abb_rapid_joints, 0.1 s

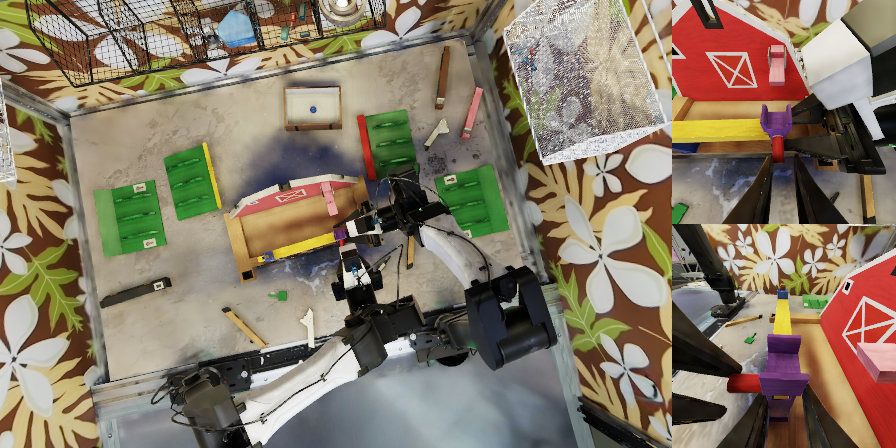R joints 9 102 49 -14 -74 -69, 284 -89 112, -7 96 -26, 100 7 2, 31. L joints -77 120 93 -49 -57 -73, 237 -95 144, 85 4 -52, 6 -100 1, 22. Camera 248 -70 867, 8 -2 -100, -21 -98 0
T_ROB_R: MoveAbsJ [9.0,102.1,48.7,-13.9,-74.2,-68.9], vmax, fine, tool0;
T_ROB_R: g_MoveTo 31.3;
T_ROB_L: MoveAbsJ [-77.2,119.5,93.4,-49.0,-57.3,-73.0], vmax, fine, tool0;
T_ROB_L: g_MoveTo 22.4;

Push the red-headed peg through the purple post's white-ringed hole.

T_ROB_R: MoveAbsJ [8.2,102.3,48.8,-18.2,-74.6,-71.7], vmax, fine, tool0;
T_ROB_L: MoveAbsJ [-78.6,119.5,95.1,-53.9,-59.2,-75.8], vmax, fine, tool0;
T_ROB_L: g_MoveTo 22.5;
